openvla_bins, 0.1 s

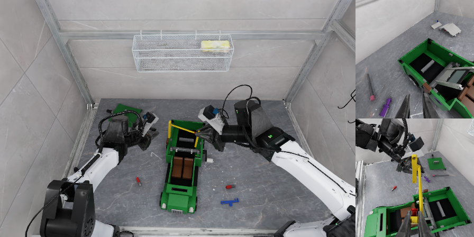R 74 51 710, -83 3 55, 36 -73 58, 11. L -95 57 866, 65 -17 74, 64 64 -42, 19. Camera 899, 0 -63 -78

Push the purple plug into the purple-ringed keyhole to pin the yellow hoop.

128 133 133 136 129 123 0 122 127 138 123 124 134 54
